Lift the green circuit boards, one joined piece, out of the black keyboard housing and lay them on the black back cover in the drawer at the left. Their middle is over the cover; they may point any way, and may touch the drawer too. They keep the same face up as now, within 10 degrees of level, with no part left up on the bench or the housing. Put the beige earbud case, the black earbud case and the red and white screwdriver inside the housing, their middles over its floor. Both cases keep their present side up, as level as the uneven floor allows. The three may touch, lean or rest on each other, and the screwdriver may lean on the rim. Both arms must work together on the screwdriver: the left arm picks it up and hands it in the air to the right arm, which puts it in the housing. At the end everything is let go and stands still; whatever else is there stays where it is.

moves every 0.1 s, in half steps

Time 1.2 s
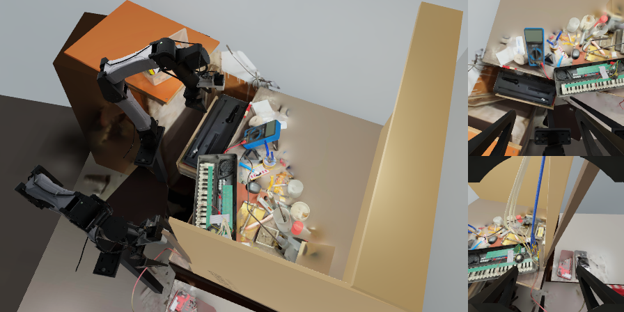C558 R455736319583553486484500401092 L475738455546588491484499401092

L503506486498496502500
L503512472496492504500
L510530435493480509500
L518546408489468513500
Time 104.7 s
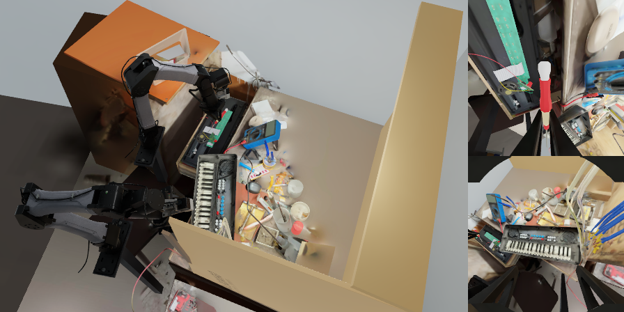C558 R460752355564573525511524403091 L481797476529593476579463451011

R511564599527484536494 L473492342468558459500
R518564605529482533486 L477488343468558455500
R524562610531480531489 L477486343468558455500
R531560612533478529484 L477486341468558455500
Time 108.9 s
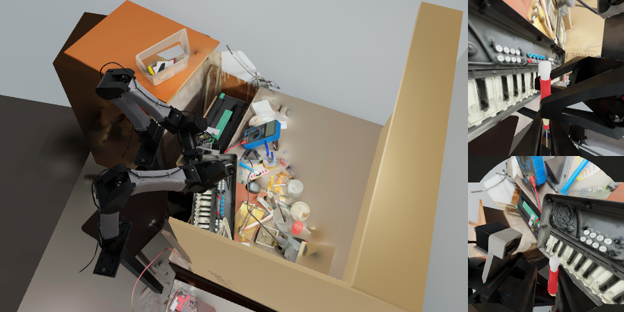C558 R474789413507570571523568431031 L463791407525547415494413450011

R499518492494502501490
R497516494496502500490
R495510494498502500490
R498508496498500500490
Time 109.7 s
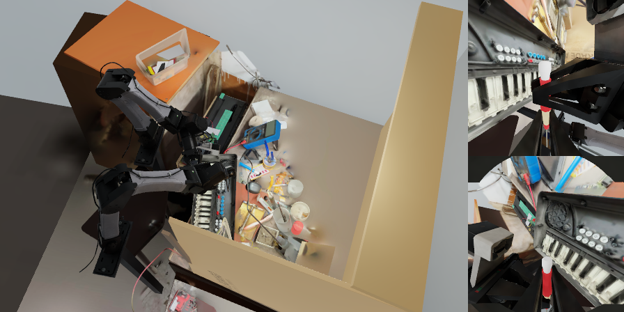C558 R473792412507571570522567429014 L463791407525547415494413450011

R502498500500500500505
hold
hold
hold
hold
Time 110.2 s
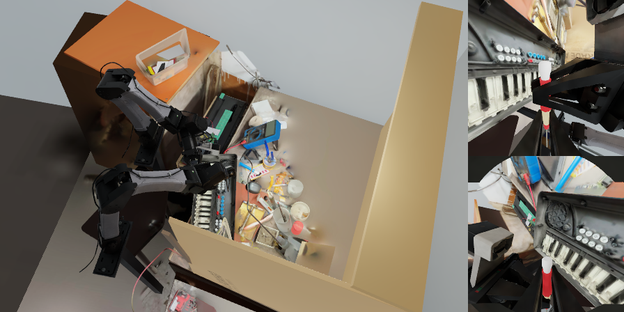C558 R473792412507571570522567429014 L463791407525547415494413450011

L500500500500500500521
L500500500500500500521
L500500500500500500513
hold
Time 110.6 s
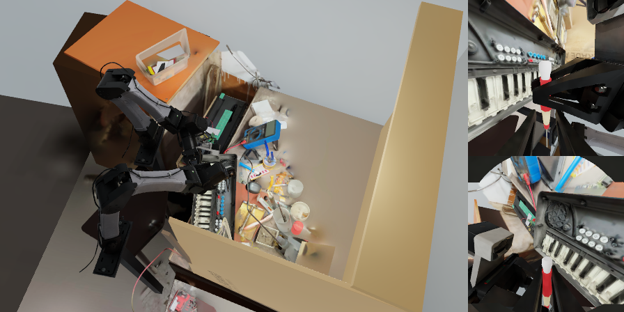C558 R473792412507571570522567429014 L463791407525547415494413450031

hold
hold
L497494512
L492486525
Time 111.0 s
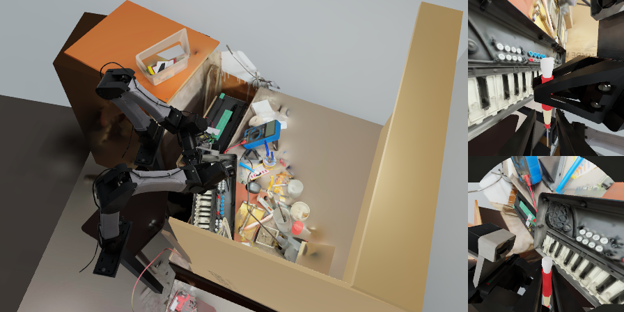C558 R474791413507571570522567429014 L462792408524548416495414450031

R501502490494496497500 L488474545
R502504480487490493500 L485456560
R508508455470476485500 L485452556495502494500
R512516433458464480500 L478458544496506496500
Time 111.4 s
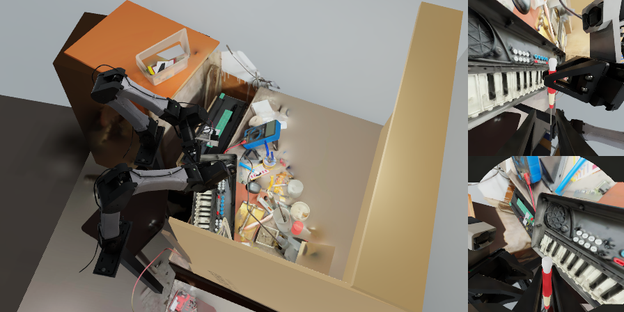C558 R475791411506575565530561427014 L462788417527548417495414449031

R514522410445456475500 L475472528496508500500
R508532395435450474500 L478478518496508502500
R500534390431446474500 L483480508496506500500
R500534388427444475500 L488482503496504498500
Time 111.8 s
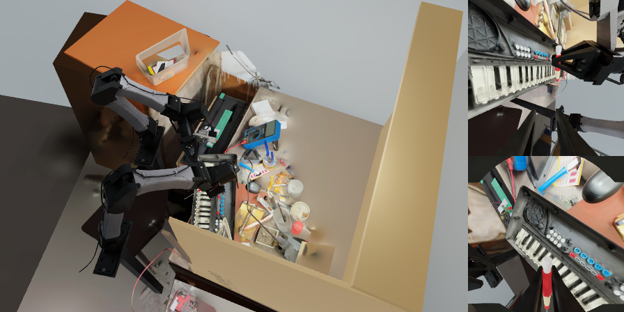C558 R480792398508589544554533423014 L460786419524549416495414449031

R501532385427444475500 L494484503
R507530383427444475500 L498482502
R510530389431446476500 L502482502496500496500
R514528392433450476500 L502482504496498496500
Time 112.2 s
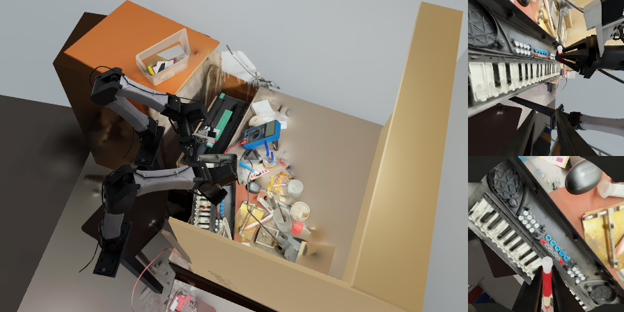C558 R482796385514598517575501434014 L459786419523548416495414449031

R510534409446460481500 L504482502
R505542421455468486500 L502486502
R509544443471480491500 L502492500
R514542460483488490500
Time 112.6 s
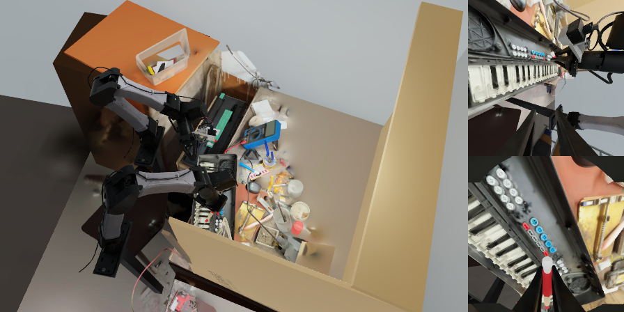C558 R482801376516599501584487447014 L459784420525547415493413450031

R514542473489494493500
R506546477492496497500
R502538482494498499500
R501532484
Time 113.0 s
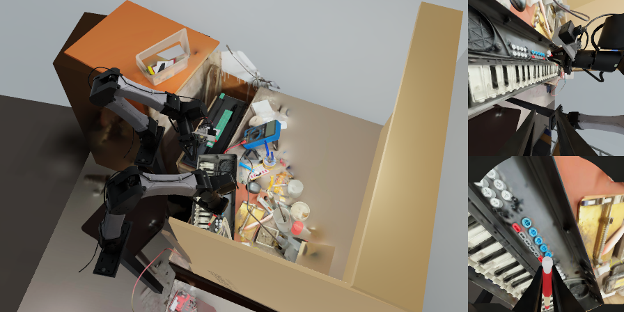C558 R485805374519598500585483450014 L459784420525547415493413451031

R499524484496500500517
R497520484494500501517
R493520485494500501511
R493518485
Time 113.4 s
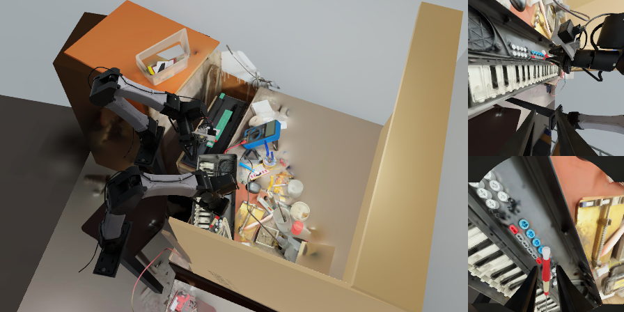C558 R486805374520598500585482450030 L459784420525547415493413451031

R491520485
R491518485
R491514487
R497508490
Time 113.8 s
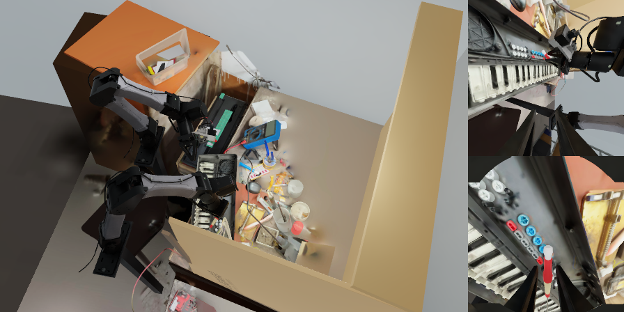C558 R484807373519598498585482451030 L459784420525547415493413451031

R499504494
hold
hold
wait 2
R496488502 L511502515505494506500
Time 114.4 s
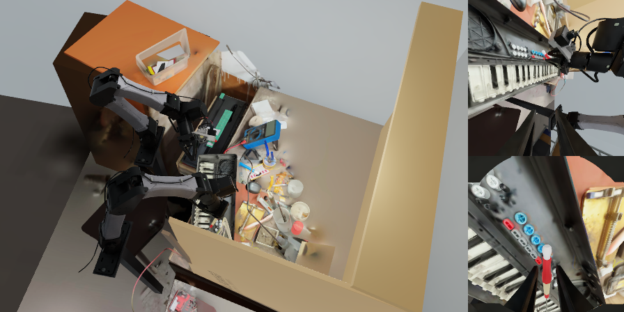C558 R484808372520598497585482451030 L459784420525547415494413451031

R494476503 L523504530507488509500
R482448498502504502500 L550508566518474522510
R472418497504508500500 L567516594529462533510
R435400476512526499518 L577524619538454541513
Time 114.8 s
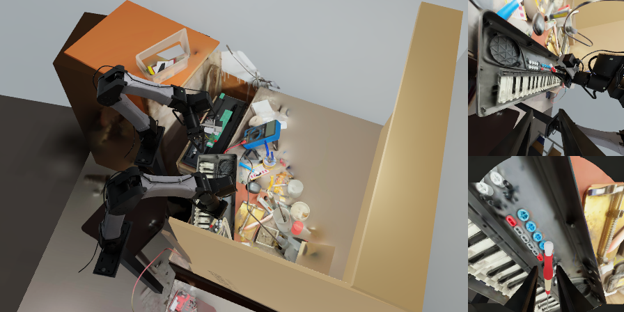C558 R483805372519598497585482450034 L470782430533554423510417446042

R402386457518544498518 L576530629542450546508
R372394438524560498526 L573536634543448554512
R357412433528566501517 L571540636544444560508
R358426439532568503524 L571542636544442560512
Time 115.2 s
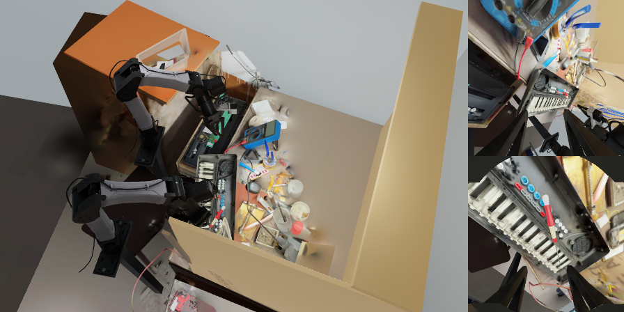C558 R466791360523597499568484428067 L487783450538574445541433438058

R360432445535568505516 L571546636544438560508
R377440457533560505518 L572552630546438560506
R388450466529552505510 L576558625546436560500
R414466484523538506509 L575564616546438558500
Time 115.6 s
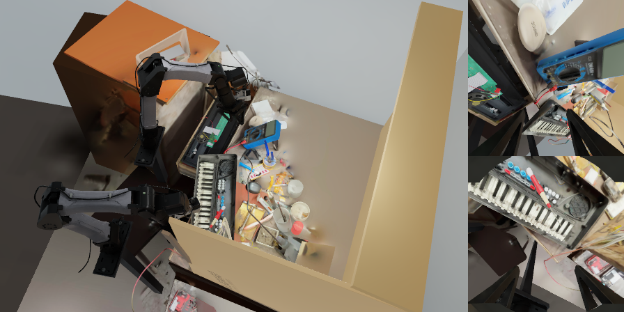C558 R451782351525597503546491411088 L502786467533589468567454442065

R431478494519526508500 L570566604545440554500
R454486504515516507500 L556564587541448550500
R469490509513510505500 L545560572539454549500
R477490512510506503500 L525550554532462543500
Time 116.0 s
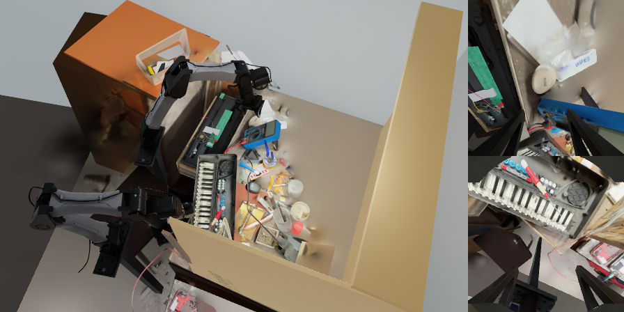C558 R445781349524597505537495407092 L519792482522597491587476457065

R481488512510504501500 L508546543528470540500
R481488512510504501500 L486540527521478534500
R483488512510504501500 L480536518517484531500
R485490509508504501500 L471532509512492525500
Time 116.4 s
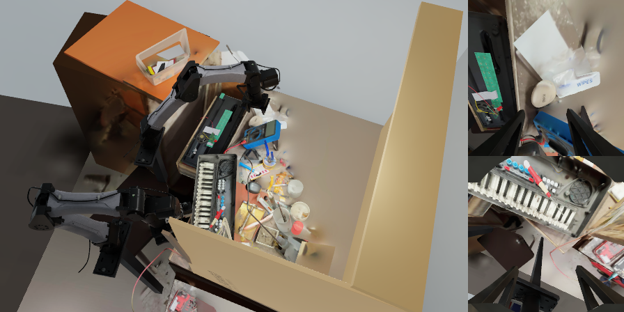C558 R444780350524597507536498407092 L524795488513599502594488468065

R490494505 L474530502510496521500
R496496502 L474530500510498519500
L478528500510500519500
L478528498510500517500
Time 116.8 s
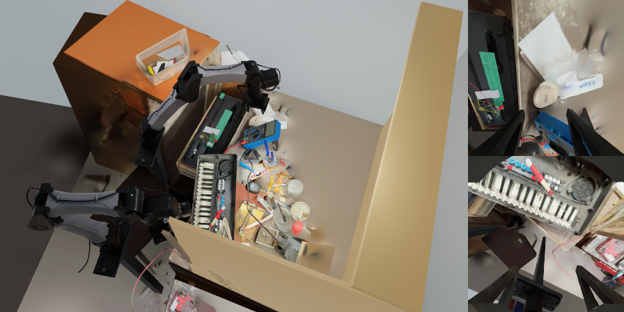C558 R442780350522597509534501406092 L523795489511599503595490469065

R504496500 L480528498508500517500
R504496500 L482526498505502516500
R504496500 L486522501503500512500
R504496500 L492510505503500506500
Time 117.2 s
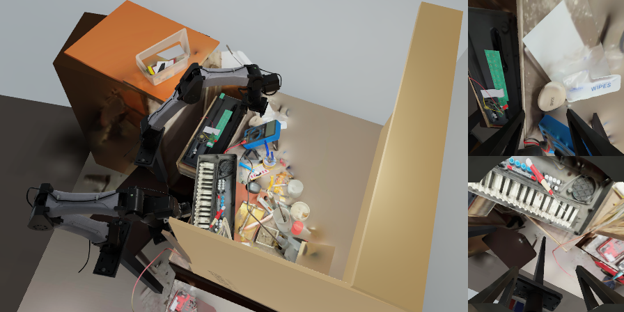C558 R442780350522597509534501406092 L521799488504600506595498468065

R504496500 L498498504
R504496500 L500494502
R504496500 L502494500
R504498500 L502494500
R504496500 L502494500
R504498500 L502494500
L502496500
L502496500
L502496500
L502496500
L502496500
L502496500
L506502497
L510510497
L518524494
L523538492
L525550490
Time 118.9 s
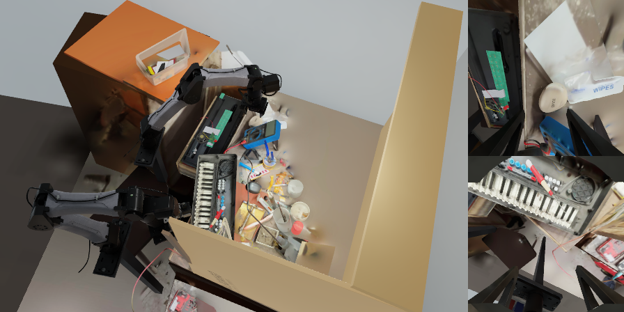C558 R442780350523597509534501406092 L521800488504600506595499468065

L525562488
L521564488
L515566489
L511558493
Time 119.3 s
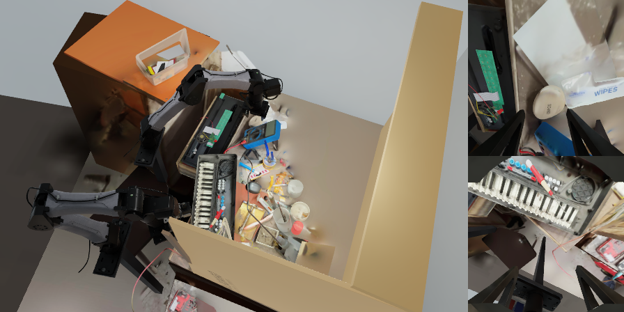C558 R442780350523597509534501406092 L523804487505600507595498468065

L512552495
L510544495
L508540495
L505540493
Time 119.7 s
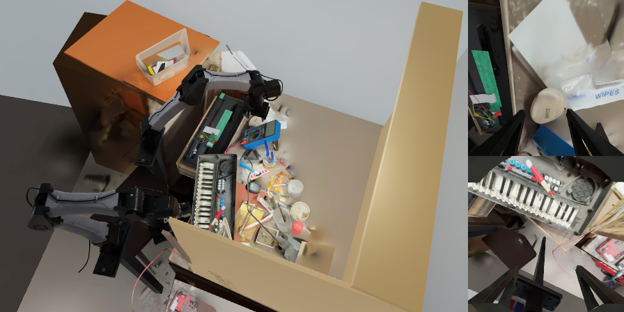C558 R442780350523597509534501406092 L524805487505600507595497468065

L505538493
L505538493
L503534494
L502522496
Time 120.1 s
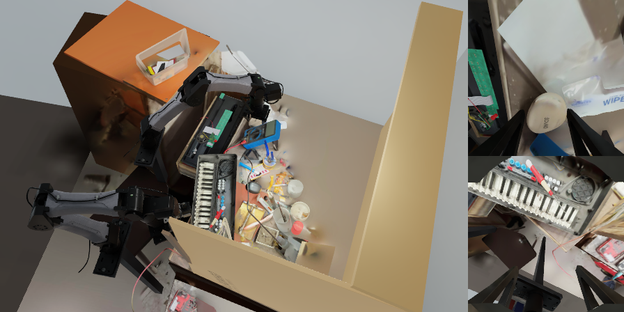C558 R442780350523597509534501406092 L524809486504600506595498468065

L502506500
L502498502
L502496502
hold
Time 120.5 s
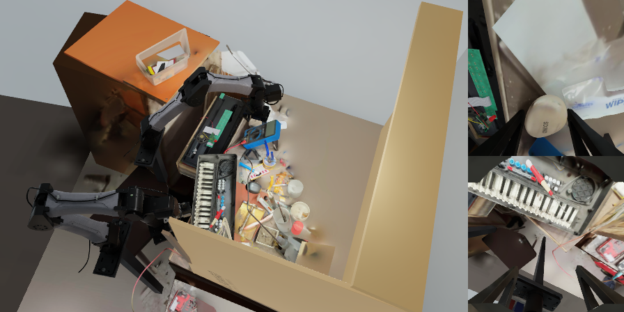C558 R442780350523597509534501406092 L524810486504600506595498468065

hold
hold
hold
L500496500
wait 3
L500496500500500500495
L500496500500500500495
L500496500500500500492
L500496500500500500492
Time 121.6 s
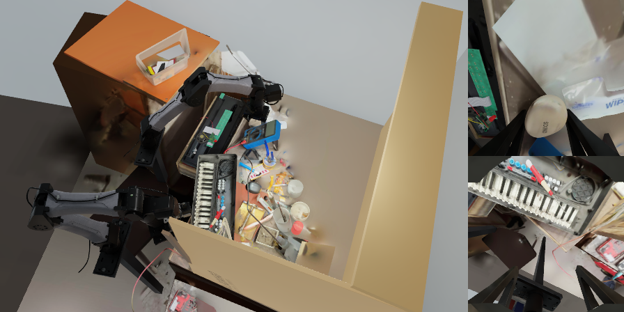C558 R442780350523597509534501406092 L524810486504600506595498468056

L500496500500500500492
L500496500500500500492
L500496500500500500492
L498498500500500500492
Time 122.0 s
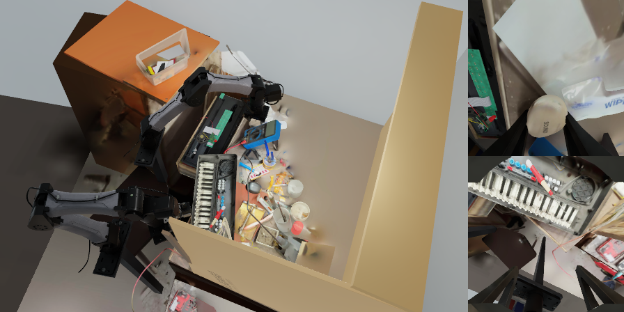C558 R442780350523597509534501406092 L524810486504600506595498468048

L498498500500500500495
L498498500500500500495
L494490503500500500506
L492480505
L485458511
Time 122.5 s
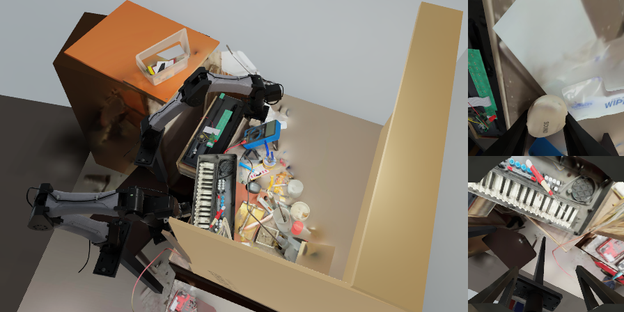C558 R442780350523597509534501406092 L524810486504600506595498468048

L479434516
L481426516
L484424518
L485436515
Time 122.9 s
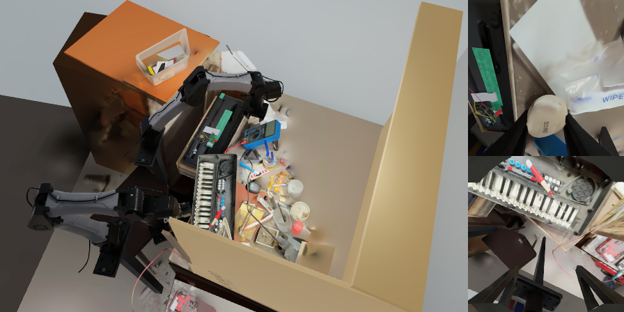C558 R442780350523597509534501406092 L523806487502600506595500469048

L487446511
L491454509
L495456509501504494500
L495458509501504494500
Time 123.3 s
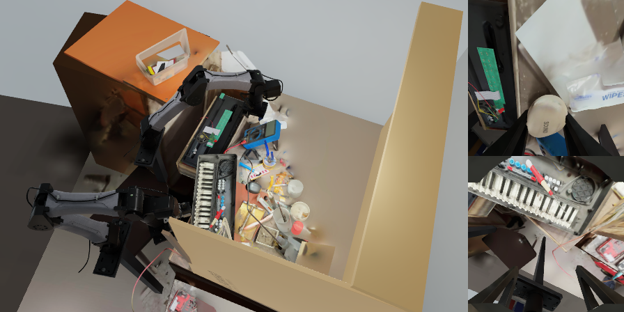C558 R442780350523597509534501406092 L522805487501600506595501470048

L497458508501504494500
L497462508501502494500
L499474506
L500490502
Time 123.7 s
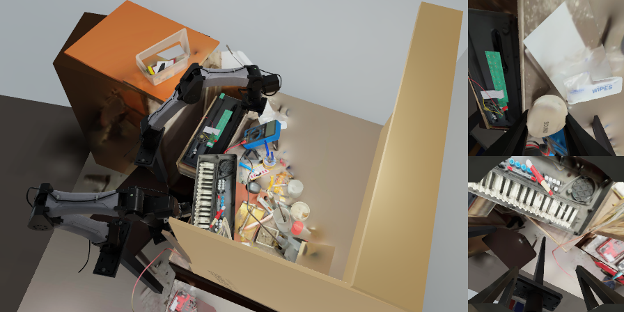C558 R442780350523597509534501406092 L521799488505600507595498469048

hold
L500508498
L502508498
L502508498
L502508498
L502506498
L502506500
L502506498
L502506498
L502506500
L493502491500504502500
L484498483500506500500
L454484460500516500500
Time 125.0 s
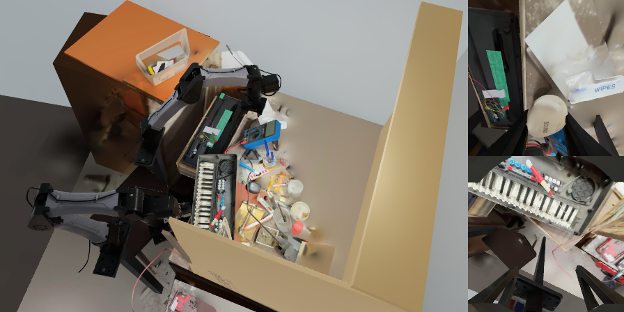C558 R442780350523597509534501406092 L519800488502600506595500468048

L430464438500524498500
L424438413501536490500
L432428398502542484500
L435448386501548484500
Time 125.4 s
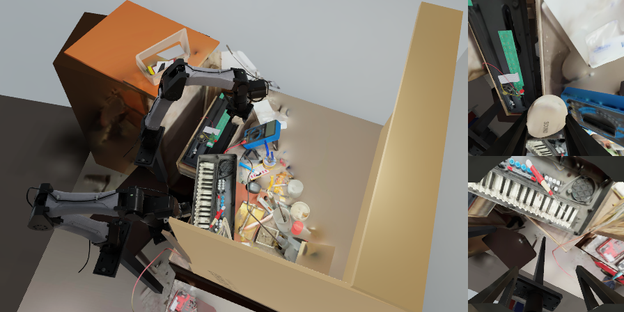C558 R442780350523597509534501406092 L505794477500600505590502456048

L435474380501550488500
L438500373499554492500
L444512369499556492500
L447516364499556490500
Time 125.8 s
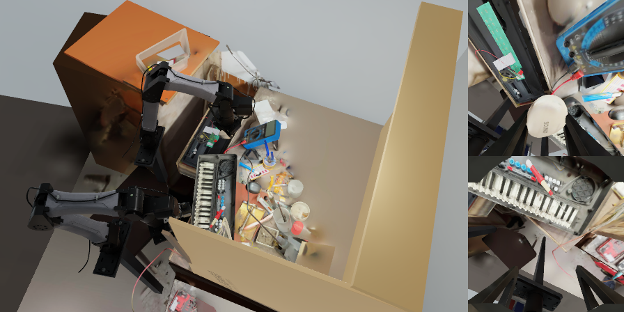C558 R442780350523597509534501406092 L491792453502600504572501430048

L447518364499556490500
L447518362499554490500
L447518364497554490500
L448518368497552490500
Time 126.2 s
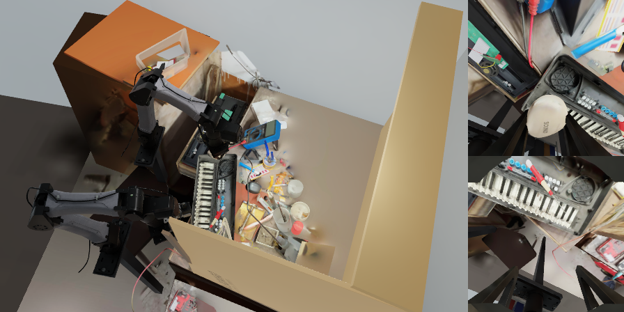C558 R442780350523597509534501406092 L480794430503600503547501412048

L446520372497550490500
L463526403495536490500
L476534434495524492500
L495542470495510492500
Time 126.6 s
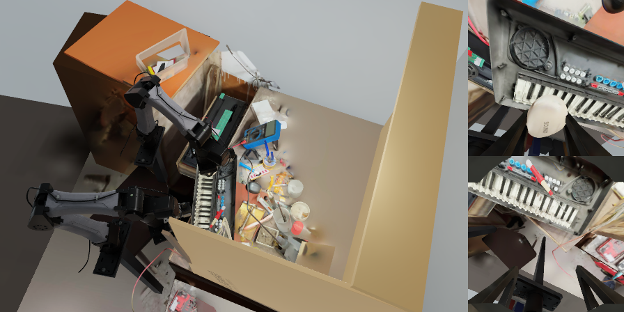C558 R442780350523597509534501406092 L473798415505600501527499404048

L503548488497502494500
L505550493
L505548493
L503544494
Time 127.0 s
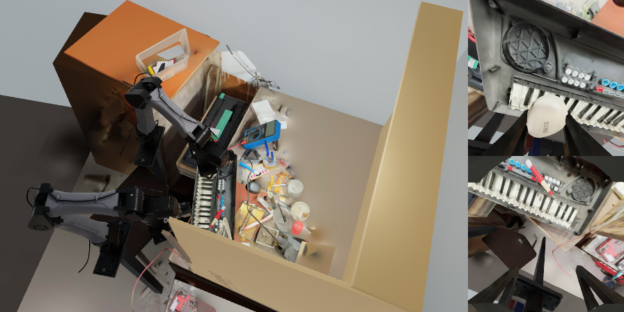C558 R442780350523597509534501406092 L473802415506600500527498404048

L501540494
L499532494500500498520
L500526496500500498520
L498524496502500500512
